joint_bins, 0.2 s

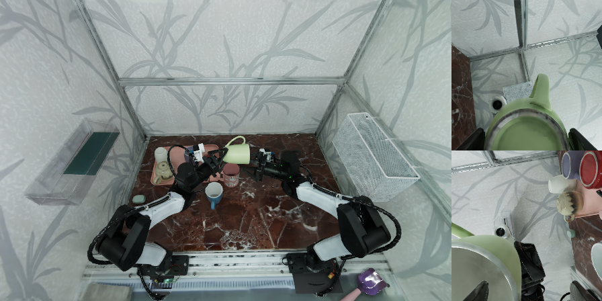R joints 22 85 45 34 -45 94, 337 -35 246, 37 93 -9, -18 -2 -98, 65. L joints -28 81 38 52 20 -84, 349 48 291, 64 -75 14, -21 0 98, 69. Camera -128 51 889, 64 -1 -77, -2 -100 0

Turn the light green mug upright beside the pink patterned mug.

128 127 127 128 128 128 69 128 128 128 128 128 128 74
